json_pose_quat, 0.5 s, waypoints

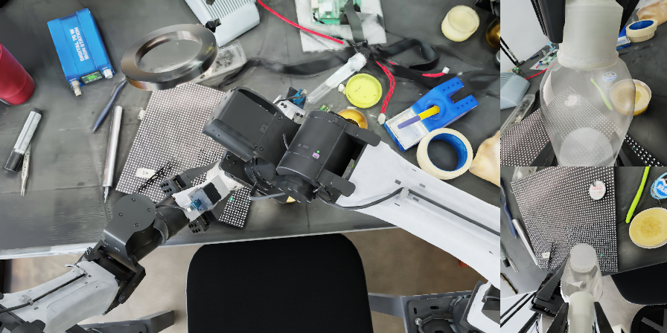R 256 40 191, 22 29 -93, -47 -80 -36, 25. L 266 78 103, 57 -77 -29, -81 -49 -32, 50. Camera 89 44 820, 26 -2 -97, -8 -100 0
{"right": {"position": [0.256, 0.040, 0.191], "rotation": [0.173, -0.947, 0.263, -0.066], "gripper": 0.025}, "left": {"position": [0.266, 0.078, 0.103], "rotation": [0.174, 0.646, -0.476, 0.571], "gripper": 0.050}}

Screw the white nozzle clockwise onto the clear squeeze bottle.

{"right": {"position": [0.255, 0.041, 0.191], "rotation": [0.180, -0.919, 0.346, -0.048], "gripper": 0.019}, "left": {"position": [0.267, 0.078, 0.107], "rotation": [0.169, 0.640, -0.475, 0.579], "gripper": 0.044}}
